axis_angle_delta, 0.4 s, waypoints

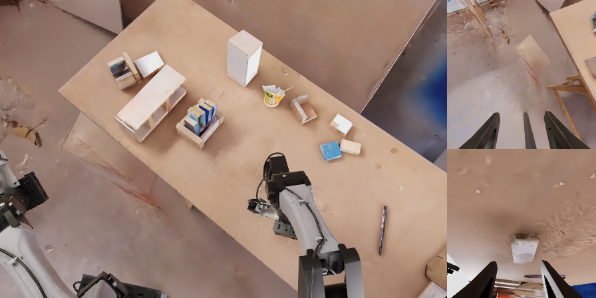R 266 -182 45, -9 -35 -93, 99 -16 -3, 56. L 191 460 204, 43 36 -83, 65 -76 0, 57. Camera 56 -29 1060, 35 7 -93, 20 -98 0

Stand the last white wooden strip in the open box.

right position: 0.7 0.3 -2.9; rotation: 0.34 -0.83 -0.43 1.2; gripper: 5.7
left position: 0.0 0.0 0.0; rotation: -0.29 -0.32 -0.90 0.1; gripper: 5.7
